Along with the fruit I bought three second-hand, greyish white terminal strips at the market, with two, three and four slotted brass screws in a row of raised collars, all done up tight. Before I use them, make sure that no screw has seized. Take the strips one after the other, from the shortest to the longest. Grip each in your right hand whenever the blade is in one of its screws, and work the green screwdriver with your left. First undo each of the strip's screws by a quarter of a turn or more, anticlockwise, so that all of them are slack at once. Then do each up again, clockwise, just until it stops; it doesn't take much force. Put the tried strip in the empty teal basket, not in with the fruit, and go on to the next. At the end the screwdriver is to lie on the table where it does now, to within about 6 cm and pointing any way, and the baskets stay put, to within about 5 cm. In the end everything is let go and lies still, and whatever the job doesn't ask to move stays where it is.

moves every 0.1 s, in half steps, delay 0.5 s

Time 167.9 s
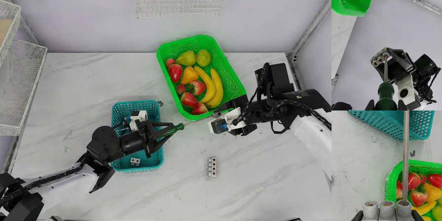C561 R537649321443578524468451581047 L503645313592501538487407534022

R498500501 L502498499545502517490
R498504501 L502498499590502534490
R498506501 L503498501627502548490
R498508501 L501500502645500556490
R498510501 L501500502656498561490
R497512503 L501502502661498563490
R498514505 L500504504663498565490
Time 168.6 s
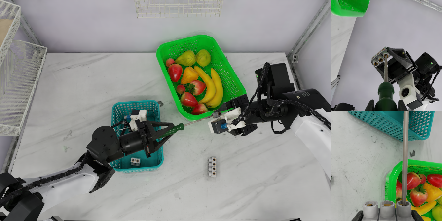C561 R537648321443578524468451581047 L503645313593501537493402520022

R496516506 L500504504663496565490
R497516508 L500506504664496566490
R495518508 L501508504662496567490
R497518508 L500508504662496567490
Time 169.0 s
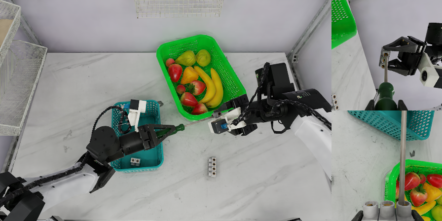C561 R537648321443578524468451581047 L503644313593499536514409460022

R495518510 L498510505662496567490
R495518510 L498510507642496560490
R495518510 L498510507622496552490
R497518510 L500508504580496536490
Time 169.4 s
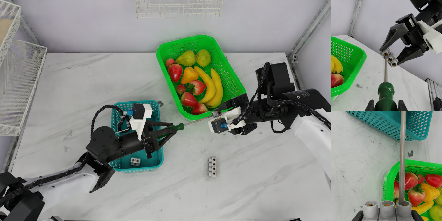C561 R537648322443578526468450580047 L503644312594499534533481408022

R499516509 L500508504549498522490
R512516510494506500490 L500508504521498511490
R522516513492510501490 L500508504507498506490
R526516514492512501490 L501506504501498504490
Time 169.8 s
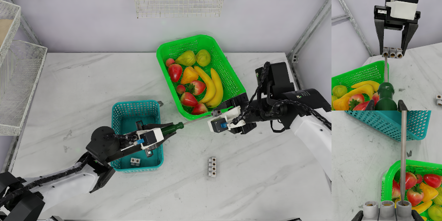C561 R536648322442577526468449580047 L503644312594501534528554421022

R529516515492514501490 L501506502499498503490
R534516517491516499490 L499508503496498501490
R539518517490518497490 L497510503492498501490
R544520520490520497490 L497510503492498501490
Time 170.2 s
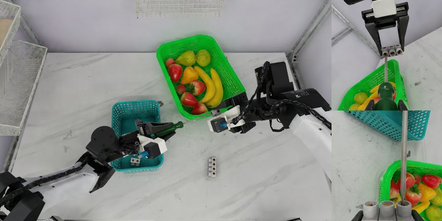C561 R536648323442577527467448578047 L503644313594501534525567430022

R543520522492522495490 L498512501492498501490
R541522523491520493490 L498512501493498503490
R541524523492520490490 L496514501494498502490
R541524523492520490490 L496514501495498504490
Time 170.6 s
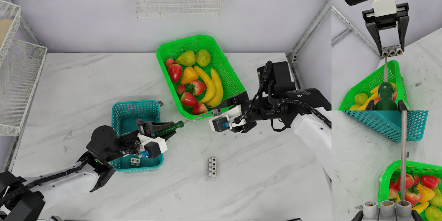C561 R537648323440576526467447578047 L504644313594500534525567430022

R541522523494520489490 L496514501495498504490
R541522523494520489490 L496514501495498504490
R538520522496520489490 L496512501495498504490
R537520525509520495490 L496512501455498487490
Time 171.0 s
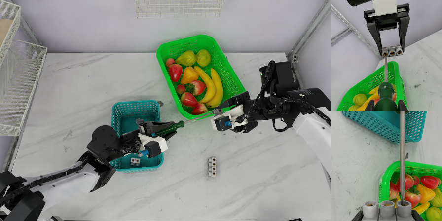C561 R537647323438574525469447579047 L504643313594500534525566429022

R537520525523520500490 L496512501414498470490
R535518525537518503490 L496512501379498458490
R505502513547506510490 L496510500361500450490
R483488511552496514490 L496510500352500447490
